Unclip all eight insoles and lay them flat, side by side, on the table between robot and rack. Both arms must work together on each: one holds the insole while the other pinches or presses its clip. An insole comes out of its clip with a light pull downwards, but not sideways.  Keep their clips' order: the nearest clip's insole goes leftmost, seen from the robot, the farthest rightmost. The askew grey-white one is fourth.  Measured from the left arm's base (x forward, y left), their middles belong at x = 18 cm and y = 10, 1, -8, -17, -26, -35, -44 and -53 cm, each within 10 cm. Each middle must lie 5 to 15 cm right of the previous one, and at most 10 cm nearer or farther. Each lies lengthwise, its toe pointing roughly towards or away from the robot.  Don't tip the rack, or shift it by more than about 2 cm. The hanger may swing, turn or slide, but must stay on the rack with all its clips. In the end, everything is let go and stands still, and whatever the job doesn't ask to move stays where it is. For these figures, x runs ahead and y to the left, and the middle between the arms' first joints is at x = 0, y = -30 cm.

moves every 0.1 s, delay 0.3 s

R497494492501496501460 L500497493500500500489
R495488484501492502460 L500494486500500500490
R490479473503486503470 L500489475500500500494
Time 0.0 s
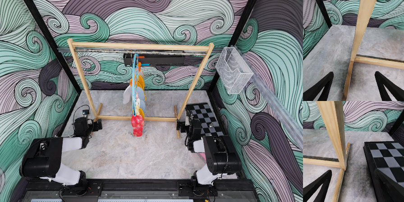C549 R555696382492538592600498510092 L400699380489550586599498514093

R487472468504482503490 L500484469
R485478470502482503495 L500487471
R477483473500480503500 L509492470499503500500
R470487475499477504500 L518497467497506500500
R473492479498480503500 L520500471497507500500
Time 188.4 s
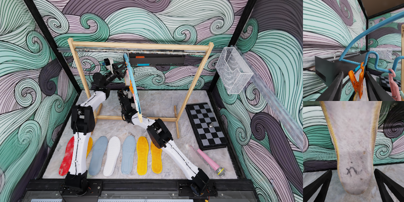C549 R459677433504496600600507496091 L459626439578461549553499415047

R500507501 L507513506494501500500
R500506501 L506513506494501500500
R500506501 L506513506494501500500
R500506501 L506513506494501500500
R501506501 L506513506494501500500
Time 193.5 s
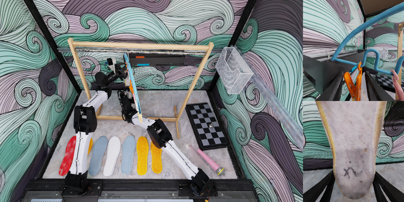C549 R459679434505498600600505496074 L464627439581463545548498412048

L499500499499499500494
L498498498500499500494
L498494496502499500494
L499493495502499500494
L500492494503500500494
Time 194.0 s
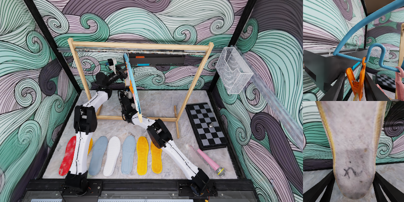C549 R459679434505497600600506496074 L464630441581465548549494413038

L500492493503500500494
L500492492503500500494
L500492492503501501494
L500492492503501501494
R500502500 L500493493502501501494
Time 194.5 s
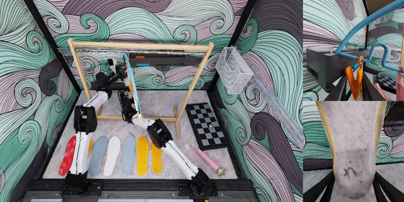C549 R460679434505497600600505496074 L463630441580465549550493414029

R500505500 L500493493502501501494
R501511498 L500493493502501501494
R501517495499500500500 L500493493502501501494
R509515483496500500500 L501493493502501501494
R516505471494500501500 L501493493502501501495
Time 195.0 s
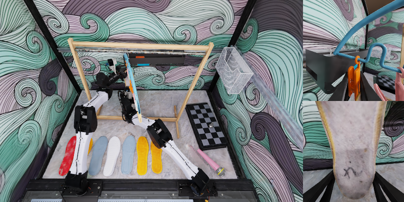C549 R460679434505497600600505496074 L464630441579464549550494414022

R517486470496500503500 L500493493502501501507
R519453472501500509500 L500493493
R520438473503500512500 L500493493
R524447473501500511500 L500494493
R527460473498500509500 L500493493
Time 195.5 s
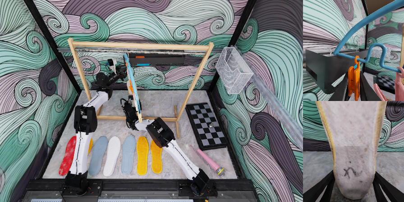C549 R467697426505510599600494496074 L464630441579464549550494414021

R529471473495500507500 L501494493
R530479472493500505500 L501494493
R530480471492499505500 L501494493
R532481471491500505500 L501494493
R534483470490500504500 L501494493
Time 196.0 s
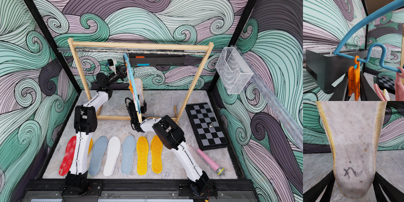C549 R477686414504515599600500496074 L464630441579463549550494414021

R524485480493501504500 L501494493
R523489478492501503500 L501494494
R523493473490500503500 L501494495
R528494464488500502500 L501494496
R522490473491501503500 L501493496
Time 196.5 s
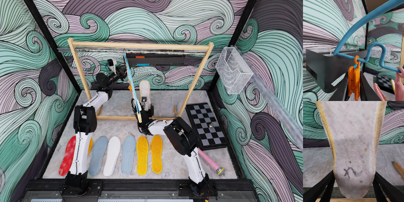C549 R489683403503527596600501497074 L464630440579464549550493414021

R519492472491501503500 L501494496
R518500467488501502500 L501493496
R522506458485500500500 L501493496
R517501467489501501500 L501493496
R513502465488500501500 L501494496
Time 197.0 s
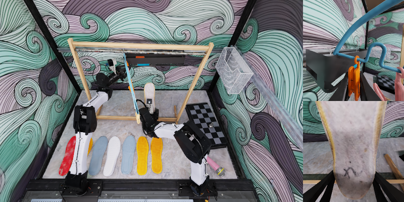C549 R497682392502538592600502497074 L464630440579464549550493414021

R511506461487500501500 L501493496
R514510453484500500500 L500493496
R512506463488501500500 L500493496
R513507462487501500500 L501493496
R514511459486501500500 L501493496
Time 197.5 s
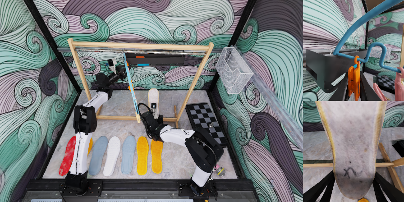C549 R502685380501552586600501498074 L464630440579464549550493414021

R516514452484501499500 L500494496
R513508462487501499500 L500493496
R514509462487502499500 L500494496
R516512459485502499500 L500493496
R518514452483501499500 L500493496
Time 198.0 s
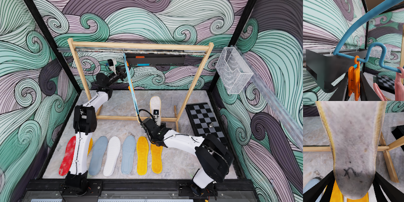C549 R506689366500564577600501499074 L464630440579464549550493414021

R515510462487501499500 L500494496
R517510462486501499500 L500493496
R519512459484501498500 L500493496
R522514454482501498500 L500493496
R526515452480501498500 L500493496
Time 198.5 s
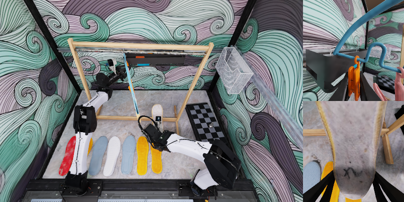C549 R509693353499576565600501499074 L464630440579464549550493414021

R529516451479501498500 L500494496
R529515454480501497500 L500494496
R532514456479501497500 L500494496
R535514457478500497500 L500494497
R534512462480500497500 L500493497
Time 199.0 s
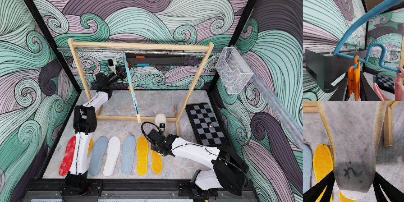C549 R515699339499587549600501500074 L464630440580464549550494414021

R534513462480499497500 L500493497
R530513464481498497500 L500493497
R528513466482498497500 L500493497
R521513472484498497500 L500493497
R515513477487498497500 L500493497
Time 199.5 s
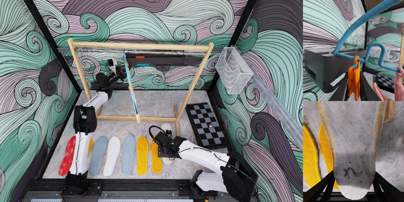C549 R524704327499596528600502499074 L464630440580464548550494413021

R512513482489498497500 L499493498
R511513484490498497500 L499494498
R510510488492499497500 L499494498
R507508490494499497500 L499494499
R506508492495499497500 L499494499
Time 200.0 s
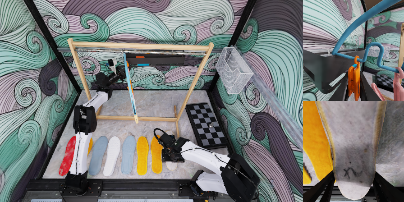C549 R529710320499599514600501501074 L464630440581465548549494413021

R507509492495500497500 L499494499
R508509492494500497500 L499494499
R508506492495500497500 L499494499
R507503493496500497500 L499494499
R507500493497500498500 L498494499
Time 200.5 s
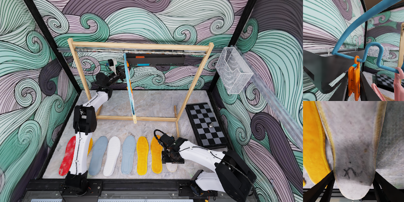C549 R529714319499600509600501501074 L464630439581465547549494413021

R508500493497500497500 L499494499
R508500492497500497500 L499494499
R509500492497500497500 L499494499
R509500492497500497500 L499494499
R509500492497500497500 L499494499
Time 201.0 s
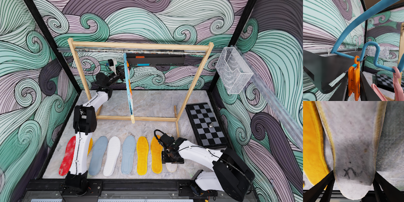C549 R529715319498600508600501501074 L464630439581465547549494413021

R508499493497500497500 L499494499
R508499493497500497500 L499494499
R508499493497500497500 L499495499
R508499493497500497500 L499495499
R508499493497500497500 L499496500
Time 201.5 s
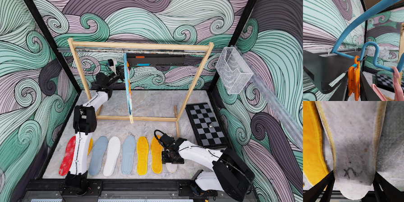C549 R529715319499600508600501502074 L464630439581465547549495413021

R508499493497500497500 L499497500
R507499494498500497500 L499498500
R504498496 L499498500
R503498498 L499498500
R502498499 L499498500
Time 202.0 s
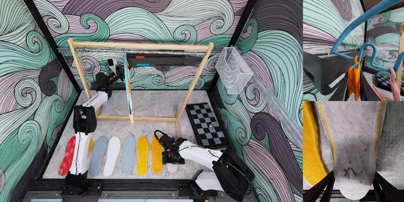C549 R530715318500600506600500502074 L464629439581465547549495413021

R502498499 L499498500
R501498500 L499498500
R501498499 L499498500
R501498500
R501498500
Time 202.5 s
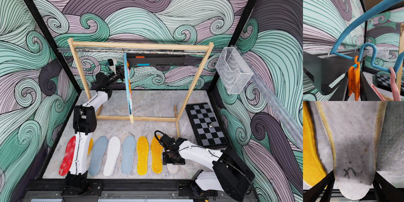C549 R531715317501600505600499502074 L464629439581464547549495413021

R501498500
R501498500
R501498500500500500517 L499499501500500500521
R501498500500500500517 L498500503500500500521
R501496500500500500510 L496500502500500500513
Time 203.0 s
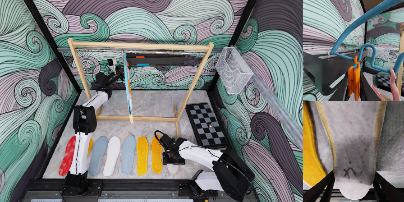C549 R531715317501600505600499502074 L464629439580464547549495413021

R502494500 L495504502
R503484502 L489514500497495500500
R503475505 L483518498497490500500
R502463508 L479520495497486501500
R502456509 L477514493500483501500
